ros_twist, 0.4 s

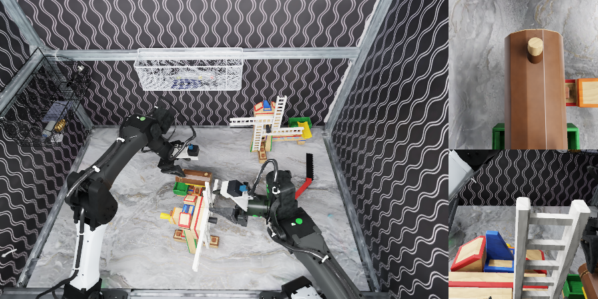R 210 -76 289, 20 96 -19, 98 -18 10, 46. L 409 48 162, -5 -50 -86, -99 17 -3, 66. Camera -101 -108 914, 62 1 -79, 1 -100 -1

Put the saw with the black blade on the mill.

right_twist: {linear: {x: 0.000, y: 0.000, z: 0.000}, angular: {x: 0.00, y: 0.00, z: 0.00}}
right_gripper: {position: 0.047}
left_twist: {linear: {x: 0.006, y: 0.010, z: 0.022}, angular: {x: 0.00, y: -0.03, z: 0.00}}
left_gripper: {position: 0.066}
